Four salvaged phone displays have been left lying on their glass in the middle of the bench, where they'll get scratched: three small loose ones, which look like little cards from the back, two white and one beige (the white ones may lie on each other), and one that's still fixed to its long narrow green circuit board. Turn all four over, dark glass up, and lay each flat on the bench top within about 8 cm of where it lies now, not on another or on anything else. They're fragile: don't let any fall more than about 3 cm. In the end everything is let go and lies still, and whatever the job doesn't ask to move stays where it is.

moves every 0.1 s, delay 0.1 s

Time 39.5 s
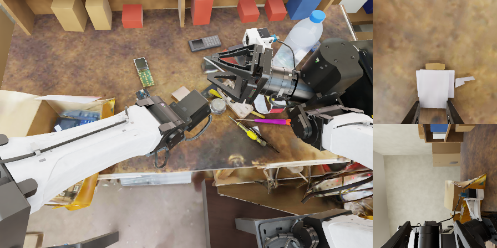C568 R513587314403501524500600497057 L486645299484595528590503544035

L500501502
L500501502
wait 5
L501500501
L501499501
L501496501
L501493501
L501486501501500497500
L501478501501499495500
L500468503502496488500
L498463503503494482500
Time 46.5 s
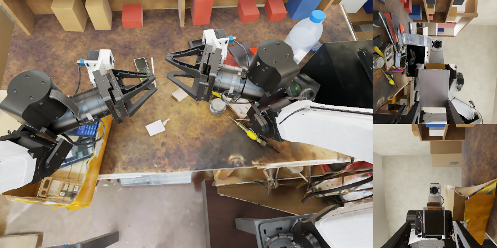C568 R492593318403501524500600497057 L488594311590504543502400505035

L500498501
L500498501
hold
R498501499 L500499501
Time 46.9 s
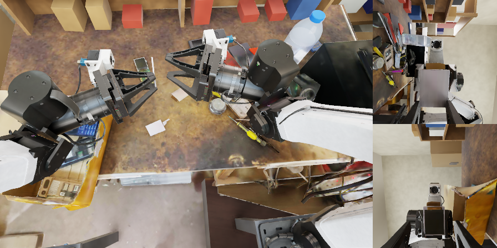C568 R492593318403501524500600497057 L488594311590503543502400504035

R495502498 L500500501
R490502497
R488501497
R491500499
R493499500
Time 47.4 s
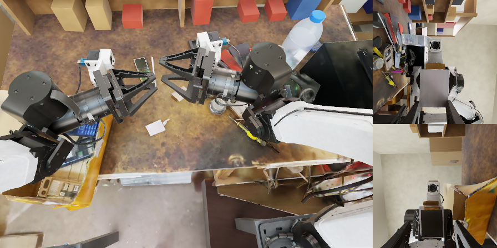C568 R489593317403501522500600496057 L488594311590503543502400504035

R494500502
R493500501
R493500501
R494500501
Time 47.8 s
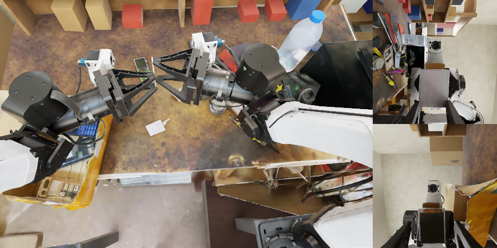C568 R486593316403501523500600497057 L488594311590503543502400503035

R494500501
R496500501
R498501502
R500500502
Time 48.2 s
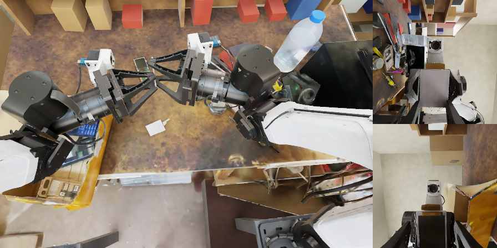C568 R484593316403501523500600497057 L488594311590503543502400503035

R501500502
R501500502
hold
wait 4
R501499501500501500473
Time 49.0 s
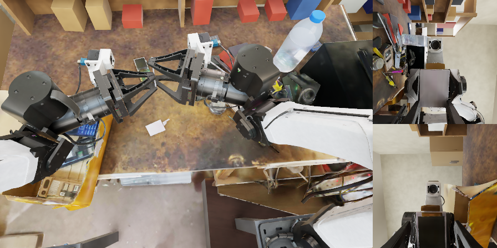C568 R484593316403501523500600497057 L488594311590503543502400503035

R501499501500501500473
R501499501500500500486
R500499500
hold
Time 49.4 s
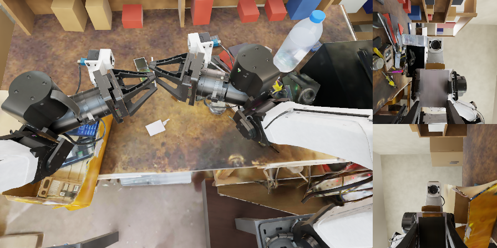C568 R484593316403501524500600497035 L488594311590503543502400503035

hold
R501499500500500500507
hold
L500499500499500500523
L500499500499500500523
L500499500499500500514
hold
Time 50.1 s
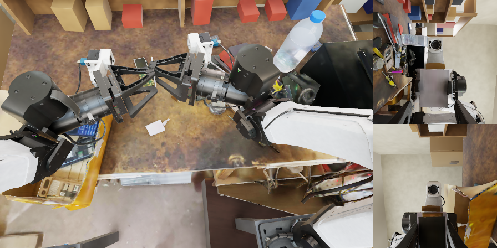C568 R484593316403501524500600497035 L488594311590503543502400503057

hold
hold
R502500500498501499500 L497500499
R504500500497501498500 L493500499
R505501499492503495500 L483498497
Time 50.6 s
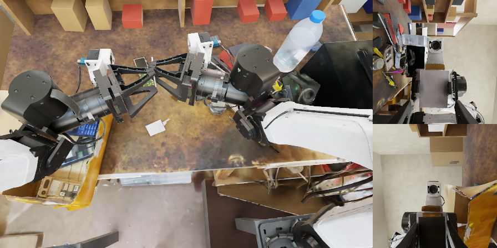C568 R484594316403501524501600496035 L488594311590503543502400504057

R507501498488505492500 L475497495
R508499497486507490500 L466494492500499500500
R508501497485508489500 L461495489500497500500
R507507497484508489500 L463496487499497500500
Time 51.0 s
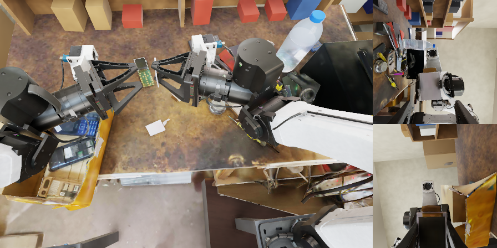C568 R486593316404510528506599487035 L478592313588502547501400503057

R506515494482508486500 L463495487499497500500
R506518492481508485500 L463495488498497500500
R506514492485507487500 L471497489498498500500
R508514491485507485500 L477499490497499500500
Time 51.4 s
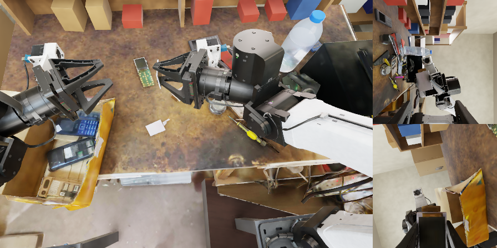C568 R487594315408525532516595472035 L464587312585501553501400500057

R509515489484508482500 L481501490496499500500
R509517487483509480500 L487504491496500500500
R511519484483509478500 L494506492496501500500
R513524483483510476500 L501508493496502500500
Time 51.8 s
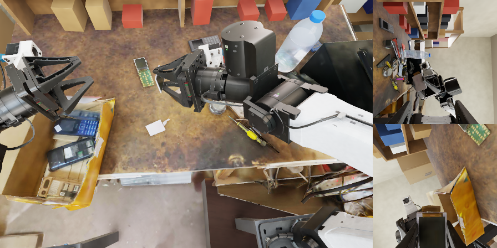C568 R487597314416542533527587459035 L458585311584501555501400500057

R515527482484510474500 L502509494496501500500
R515528481485510473500 L501507495
R516532482486509472500 L501506495
R516537482486509470500 L501506495
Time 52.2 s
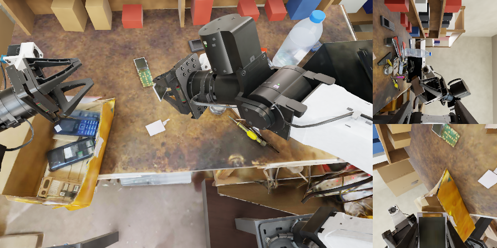C568 R488599310428561533540575447035 L458586310584502554501400502057

R518542482487509468500 L501505495
R519543481489509468500 L501505495
R520541482491508468500 L501505495
R520540483492507468500 L501505495
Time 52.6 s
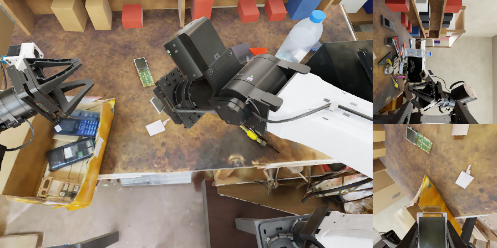C568 R488607305448580530554558439035 L458586310584502554501400502057

R520538485494507467500 L501505495
R521539485495506467500 L501505495
R522538485497505467500 L501504496
R524539486498504467500 L501502498
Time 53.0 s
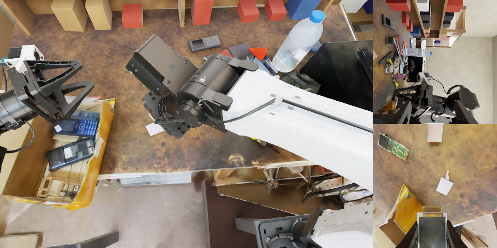C568 R488617302472592528564540435035 L458586309584502554501400503057

R524538488500503466500
R524538489501502466500
R524535491502501468500
R524525492501501474500
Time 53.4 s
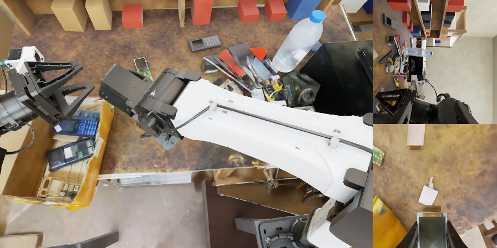C568 R488628299496596528572522434035 L458587309584503554501400504057

R524520494502501477500
R522517496502500479500
R520517496502500480500
R520518495501499480500
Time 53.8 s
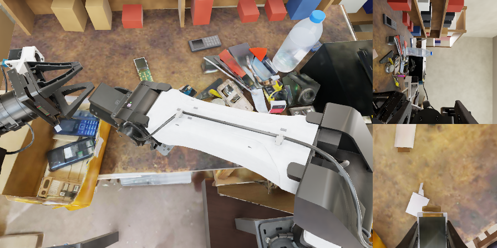C568 R490634298511595530575512435035 L458587309584503554501400504057

R521513495501500483500
R520511495501500486500
R519509495500501488500
R519512495500500488500
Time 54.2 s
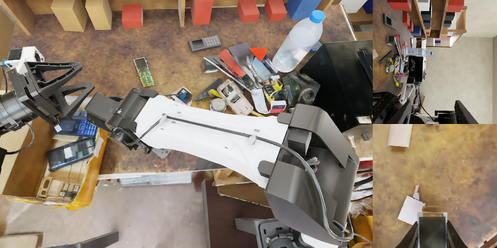C568 R490638298517593532576508436035 L458587309584503554501400504057

R518512495499500489500
R518512494499500489500
R517512494499500490500
R517511494499500490500
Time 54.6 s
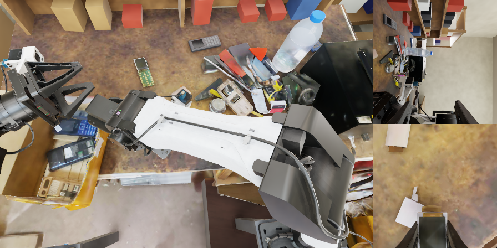C568 R491639298519593532576506436035 L458587309584503554501400504057

R517511494499500490500
R517510494499500490500
R517509494500500490500
R518509495500500490500
R517509495499500491500
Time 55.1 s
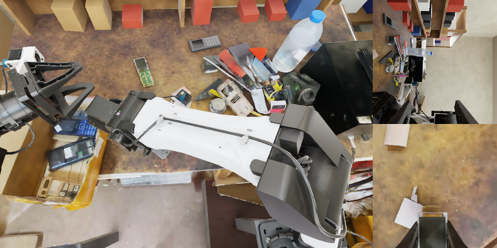C568 R491639298519593532577506436035 L458587309584503554501400504057

R518509495499501491500
R518509494499501490500
R519509494499501490500
R519509494499500490500
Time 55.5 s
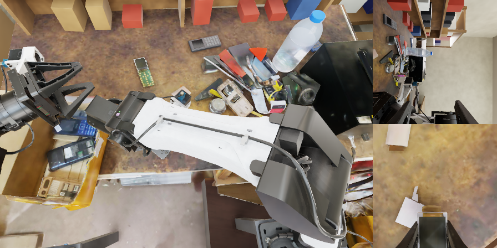C568 R490639298519593532576507436035 L458587309584503554501400504057

R519509494499500490500
R519509494499500490500
R519509494499500490500
R519509494499500490500
R519509494499500490500
R516507494499500491500
R513504495499500493500
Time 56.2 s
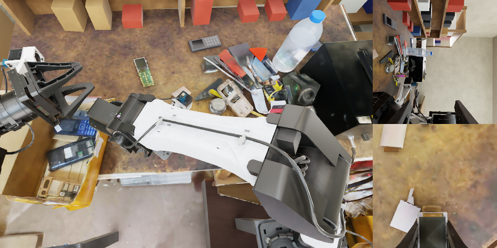C568 R492641298522592532577504436035 L458587309584503554501400504057

R508501497499500496500
R506500498499501497500
R505500498
R505500498
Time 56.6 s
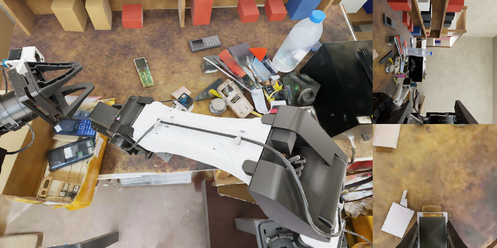C568 R494642297525592532577502436035 L458587309584503554501400504057

R504499499
R504499499
R503499499
R502499500
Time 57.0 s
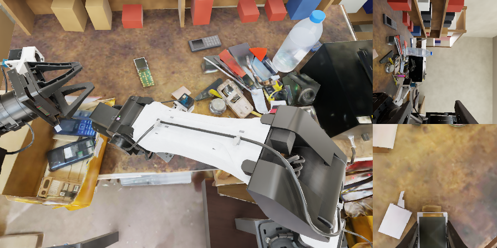C568 R495642297526591531577500436035 L458587309584503554501400504057

R502499500
R502502500
R502505500
R502506500
R502508500
R501509501
R500510501
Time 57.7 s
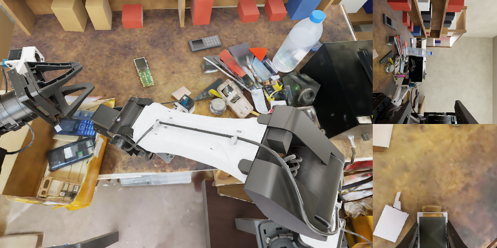C568 R495643296527591531577499436035 L458587309584503554501400504057

R499511501
R498511502
R498511502
R498510502
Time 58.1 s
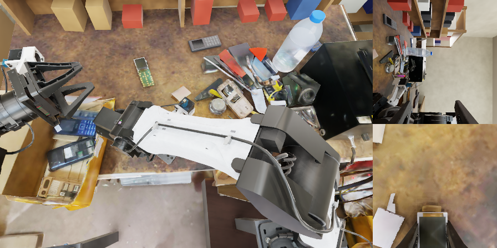C568 R496646296527591531577499436035 L458587309584503554501400504057

R499513501
R499516501
R500500500500500500500
R500500500500500500500
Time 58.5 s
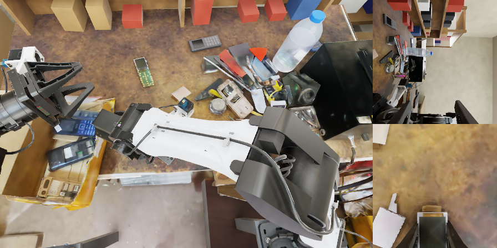C568 R495646297528590533577499436034 L458587309584503554501400504057

hold
hold
R501500501499501500516
R501501501499501500516
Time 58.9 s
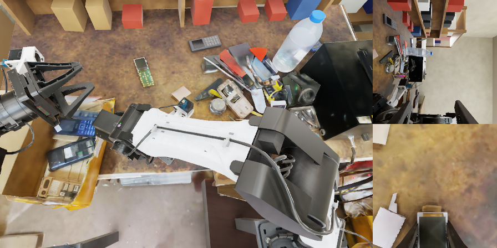C568 R496646297528590533577499437037 L458587309584503554501400504057

R500501500499500500510
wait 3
R500500500
hold
R500489506496502502500
R501479513493504504500
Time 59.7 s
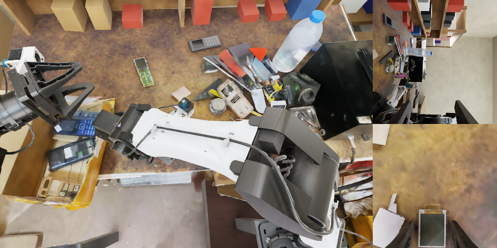C568 R496646297528590533577499436050 L458587309584503554501400504057

R503475526490507507506
R507477534488507508506
R510482535486506507500
R510491534485504507500
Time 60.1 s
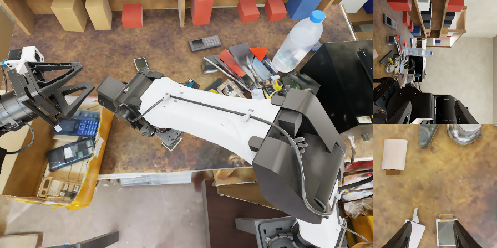C568 R496638307523594526571502430056 L458587309584503554501400504057

R508497533485502507500
R507500532486502508500
R506502531487501509500
R504503527489501510500
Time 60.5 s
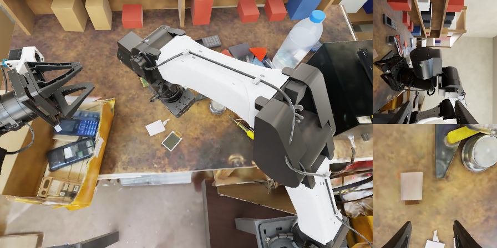C568 R499637321518597515566499425056 L458587309584503554501400504057

R502504521490500509500
R500503516492500508500
R498502511493499507500
R498502507494500507500
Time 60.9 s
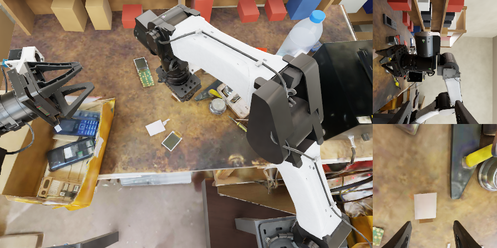C568 R501639330511599507563499423056 L458587309584503554501400504057

R498503506495500507500
R499504506495500507500
R498504507496501507500
R497503508497501508500
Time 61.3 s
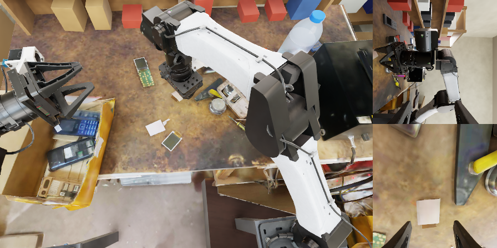C568 R502641332508600503562498422056 L458587309584503554501400504057

R496504506498500507500
R495504506499499506500
R495504505499499505500
R495504504499499504500
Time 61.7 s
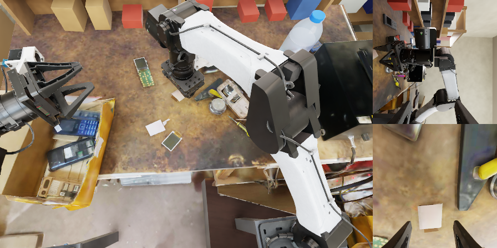C568 R502642333505600501562498421056 L458587309584503554501400504057

R496502503499499504500
R496500504500500504500
R496498505500500504500
R496498505501500504500
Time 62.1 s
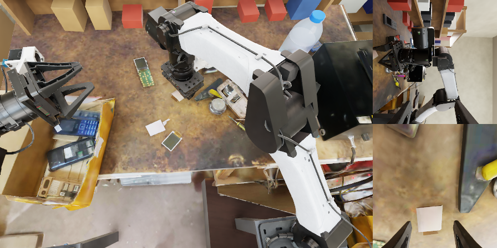C568 R502643333505600500562497421056 L458587309584503554501400504057

R496498505500500504500
R496498504500500504500
R496498504500500504500
R496498504500500504500
R496498504500500504500
R496498504500500504500
R497498504501499503500
R497498504
R497498503
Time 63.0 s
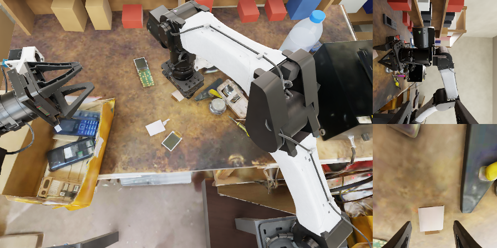C568 R502643333503600500562498421056 L458587309584503554501400504057

R498498502
R498498501
R498498501
R498498501
R498498501
R499498501
R499498501
R499498501
R499498501
R499498501
R499501501500500502500
R500504501500501504500
R500505500499501504500
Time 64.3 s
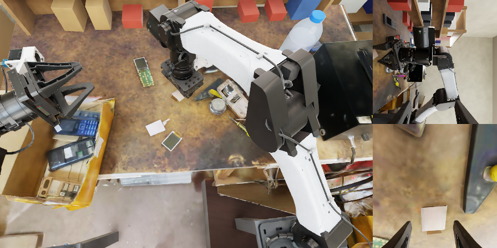C568 R501644334501600500562500422056 L458587309584503554501400504057

R501504499
R499499501
R499499500
R500501499
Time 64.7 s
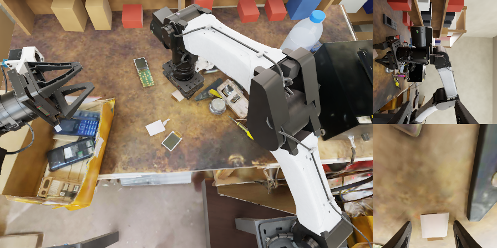C568 R501646334499600499561500421056 L458587309584503554501400504057

R501503497
R501504497499500499500
R500500500500500500500
hold
